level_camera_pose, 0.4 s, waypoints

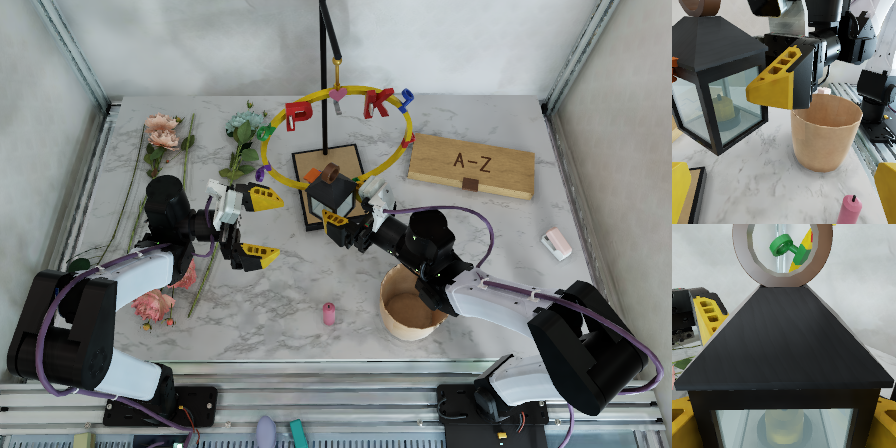R 11 727 465, -79 2 61, 61 0 79, 61. L -100 734 418, 100 0 -2, -2 -2 -100, 92. Camera 950, 1 87 50, 100 -1 0
R503682366421502561561500579061 L475684354600500498498498400092

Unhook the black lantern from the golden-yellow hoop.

R503680354401501511511500599021 L475684354600500498498498400093
